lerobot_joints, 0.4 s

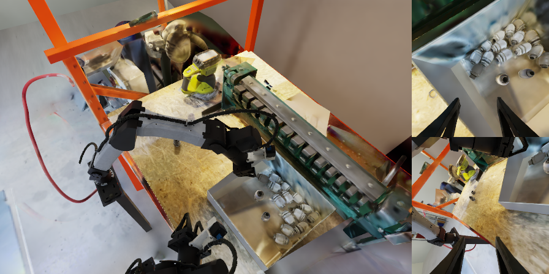R joints -18 43 31 -45 -63 -8, 198 -137 187, 51 77 -38, 42 -61 -67, 46. L joints -32 126 109 -38 0 0, 478 -74 130, 49 -31 -82, -54 -84 0, 57. Camera 137 -301 875, 30 47 -83, 85 -52 1
{"right_j1.pos": -17.9, "right_j2.pos": 42.8, "right_j3.pos": 30.6, "right_j4.pos": -45.1, "right_j5.pos": -63.0, "right_j6.pos": -7.6, "right_grip.pos": 49, "left_j1.pos": -32.2, "left_j2.pos": 126.0, "left_j3.pos": 109.2, "left_j4.pos": -38.0, "left_j5.pos": 0.2, "left_j6.pos": -0.1, "left_grip.pos": 61}

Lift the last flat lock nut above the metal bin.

{"right_j1.pos": -17.9, "right_j2.pos": 42.8, "right_j3.pos": 30.6, "right_j4.pos": -45.1, "right_j5.pos": -63.0, "right_j6.pos": -7.6, "right_grip.pos": 50, "left_j1.pos": -24.3, "left_j2.pos": 122.2, "left_j3.pos": 107.3, "left_j4.pos": -35.9, "left_j5.pos": 1.1, "left_j6.pos": 0.6, "left_grip.pos": 62}
